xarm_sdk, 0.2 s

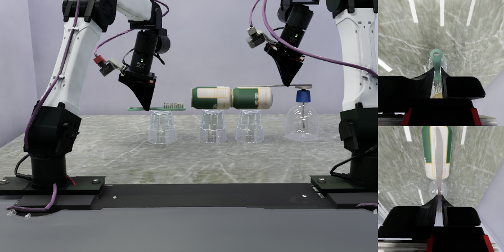R 386 -237 173, 13 35 -93, 99 3 14, 10. L 383 161 106, 5 26 -96, 100 2 6, 17. Camera -705 46 303, 97 -1 -23, -1 -100 0
right.set_servo_cartesian([386.3, -237.1, 173.2, 171.2, -19.9, 94.6])
right.set_gripper_position(95)
left.set_servo_cartesian([382.7, 161.0, 106.3, 176.5, -15.0, 92.1])
left.set_gripper_position(171)

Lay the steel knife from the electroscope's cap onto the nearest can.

right.set_servo_cartesian([385.4, -237.6, 171.3, 171.8, -19.7, 94.4])
right.set_gripper_position(0)
left.set_servo_cartesian([380.9, 161.0, 105.3, 177.0, -15.0, 92.0])
left.set_gripper_position(22)
